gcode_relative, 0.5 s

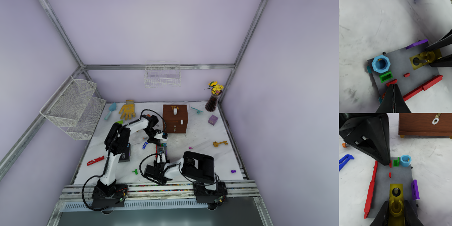R 201 -7 25, 82 1 -57, 2 -100 1, 21. L 292 19 27, -39 -42 -82, -91 33 27, 1. Camera -109 -49 904, 63 -2 -78, -3 -100 0

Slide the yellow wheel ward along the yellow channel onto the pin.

T1 G91 G1 X11.9 Y-0.2 Z0.8 A0.0 B0.0 C0.0 S19.8
T2 G91 G1 X0.4 Y0.4 Z0.2 A0.0 B0.2 C0.0 S1.9
